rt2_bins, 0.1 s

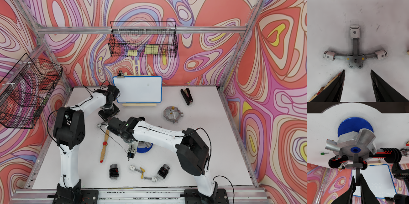R 284 16 142, 55 -14 -82, 26 97 1, 10. L 436 211 55, 15 15 -98, 72 -69 0, 55. Camera -124 -58 881, 64 0 -77, -1 -100 0

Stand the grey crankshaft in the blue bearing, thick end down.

0 128 128 127 128 128 129 255 128 128 128 128 128 128 96
